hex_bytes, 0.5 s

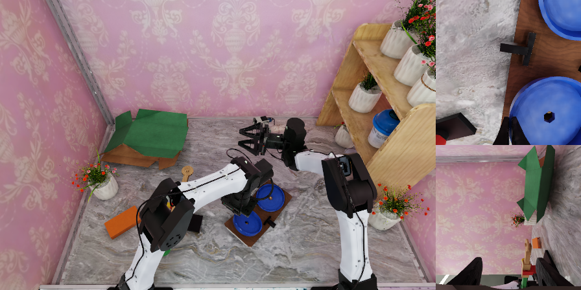R 84 708 598, -99 1 14, 0 100 -2, 61. L 61 824 371, -5 100 1, 83 5 -56, 4. Camera 891, 0 78 62, 100 0 0

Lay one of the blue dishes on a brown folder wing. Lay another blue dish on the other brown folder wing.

8008008008008008005607DF7FA8807FD8097FFFFF
